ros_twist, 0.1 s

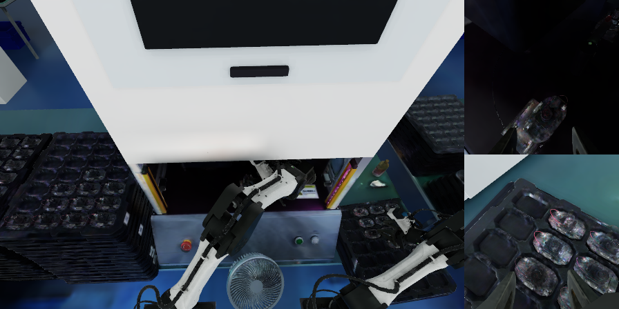R 294 -551 106, 60 49 -63, 64 -77 1, 49. L 412 -18 322, 64 52 -57, 63 -78 0, 49. Camera -65 72 1045, 63 -1 -77, -3 -100 -1

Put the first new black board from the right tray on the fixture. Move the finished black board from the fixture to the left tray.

right_twist: {linear: {x: 0.047, y: -0.001, z: -0.113}, angular: {x: -0.06, y: -0.09, z: 0.02}}
right_gripper: {position: 0.048}
left_twist: {linear: {x: 0.052, y: -0.012, z: -0.035}, angular: {x: -0.05, y: -0.03, z: 0.34}}
left_gripper: {position: 0.048}
